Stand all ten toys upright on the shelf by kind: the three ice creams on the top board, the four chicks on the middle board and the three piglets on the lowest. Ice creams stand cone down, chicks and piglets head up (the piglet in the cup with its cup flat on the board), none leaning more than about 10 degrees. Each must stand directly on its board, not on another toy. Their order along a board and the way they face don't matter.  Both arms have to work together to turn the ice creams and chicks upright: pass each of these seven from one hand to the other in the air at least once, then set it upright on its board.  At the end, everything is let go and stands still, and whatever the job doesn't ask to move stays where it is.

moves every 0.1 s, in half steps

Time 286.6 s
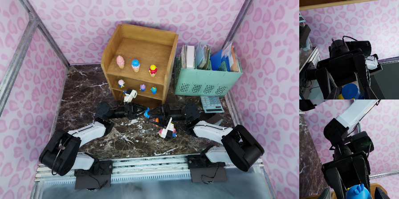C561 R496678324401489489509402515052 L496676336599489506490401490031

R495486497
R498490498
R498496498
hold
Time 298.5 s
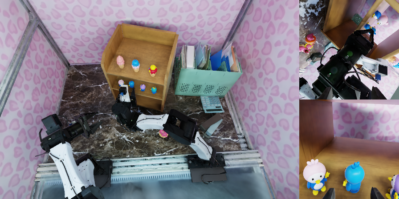C561 R469689372510504599599493490042 L438682328567535565471431566047

R485454401498484500500 L495504509506502511500
R508470419488462492500 L502510512510512525500
R534484441479444485500 L507518515514520534500
R574510446465422472500 L526532520521542551506
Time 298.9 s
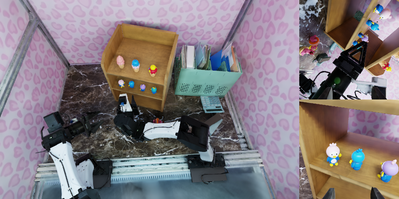C561 R471686357489511599598486513042 L441682329570537561484425564048

R588526444451406466500 L539544524528556564506
R604538433438404470500 L551552526535570571506
R608546420426406472500 L552554529541572574500
R603532415422418483500 L552554531547574571505
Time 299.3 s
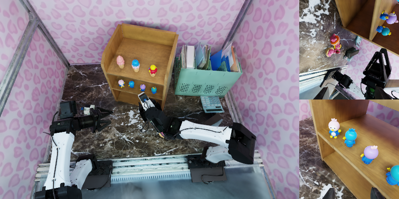C561 R491684350453537580582487555042 L453688331577551537530419550056

R600520411419426492500 L552556531553576570500
R593518417421442500500 L554556531557576567505
R585514420422452508500 L554554531560578565500
R572514422427462515500 L555552535561580560505
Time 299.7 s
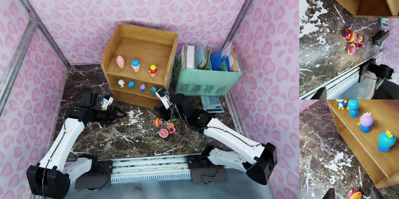C561 R509684345437559551569512571042 L466695333573567517566426509062

R563516422429470521500 L555554537561580558500
R561502420429474535500 L555556537563582556505
R561486422429480547500 L557556535565584556500
R573472428433492567500 L557554537564586554500
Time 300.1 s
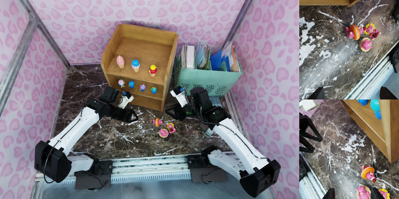C561 R523685340425559530562546564042 L480702335560580506574447458067

R577470430435500582500 L558554539564586554500
R576480438448512584500 L555556537562588552506
R570482449462520584500 L553560533560588552506
R544484464480514560500 L552560531556590553506
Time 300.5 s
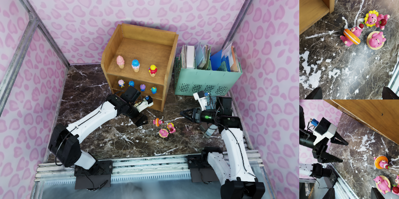C561 R540685336413536534548579539042 L493709336544590505552479417073

R524486477491508540500 L550560530554590555500
R502484487500498520500 L552558529552588554500
R497492494499496508500 L549558526548586554500
R497494496 L536548522534562541500
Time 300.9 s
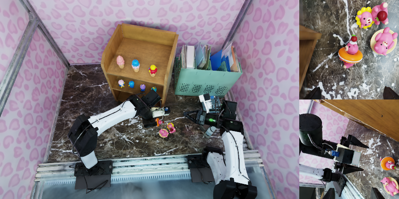C561 R542684334411528536541583537042 L506717338529595511511508401075

R498494498 L524538518523540528500
R500494498 L498524514513518518500
R500492498 L488516512508508513500
R500492498 L486514513504504511500
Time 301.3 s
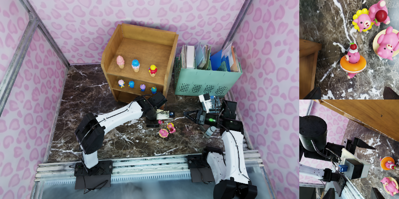C561 R542684334411528535541584536042 L509719338525596514498515401075

R499492496 L488516510504502510500
R499492496 L488516510504500510500
R497492496 L485518509502500510500
R500492498 L487518506502500510500
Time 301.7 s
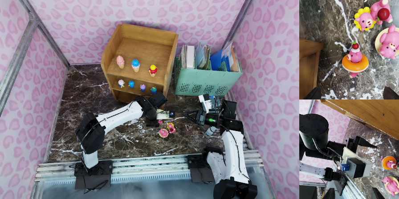C561 R542684334410528534540584537042 L509719339524596515497516401075

R500494500 L490514504499500508500
R500494500 L492508501
L496502499
hold
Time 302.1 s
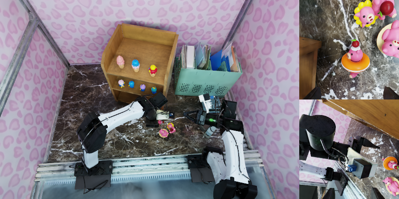C561 R542683334410527534539584537042 L508721340521597515496516401075

L502496500
L500496500
hold
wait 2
L512512498499500494494
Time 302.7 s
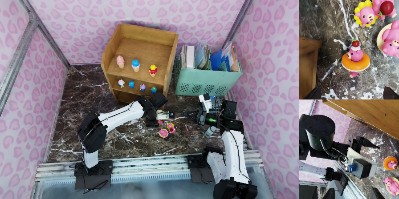C561 R542683334410527534539584537042 L508721340521597515496516401074

L524526496498498488494
L526546495498500488493
L523562494498498488500
L522574496499498492500
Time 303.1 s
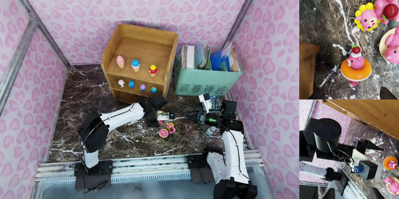C561 R542683334410527534539584537043 L509726340524596516497517401067

L520576500
L521568504499500496500
L519562505
L512540500
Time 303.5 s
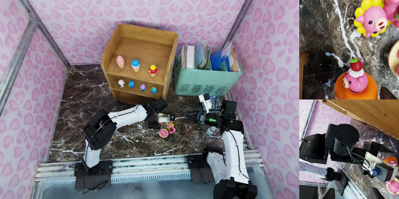C561 R542683334410527534539584537043 L511736341524596516497517401067

L505524495498500498500
L503512493
L503510493
L503510493
L503510493
L503510493
L503510493
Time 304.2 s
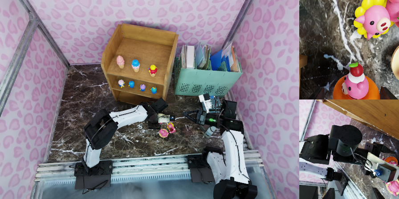C561 R542683334410527534539584537043 L511737341524596516497517401067

L503508493
L503506493
L501506494
L499506494
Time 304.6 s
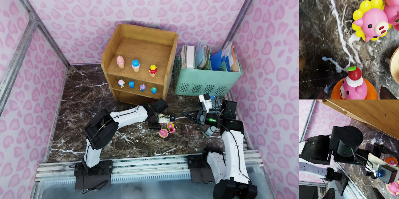C561 R542683334410527534539584537043 L512737341524596515497516401067

L497504496
hold
hold
hold
L500500500500500500460
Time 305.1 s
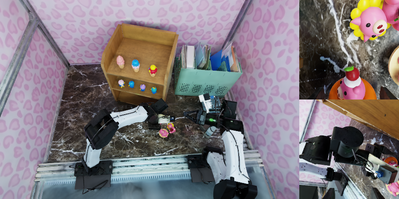C561 R542683334410527534539584537043 L512738340524596515497516401059

L500500500500500500460
L500500500500500500460
L500500500500500500460
L500500500500500500460
